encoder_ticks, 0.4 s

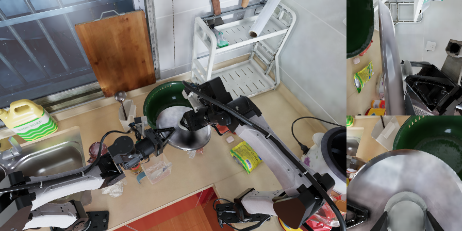R joints 29 76 81 -60 -13 7, 273 -111 261, 39 49 -78, 50 -82 -26, 43. L joints -57 77 37 38 -1 -89, 237 -51 252, 56 -83 -3, 1 -4 100, 6. Camera -112 -47 875, 55 -2 -83, -5 -100 -1
2377,2911,2975,1370,1897,2130,43,1400,2930,2473,2475,2037,1034,6

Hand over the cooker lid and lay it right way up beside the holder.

2374,2903,2983,1364,1888,2126,60,1397,2922,2473,2488,2034,1039,0
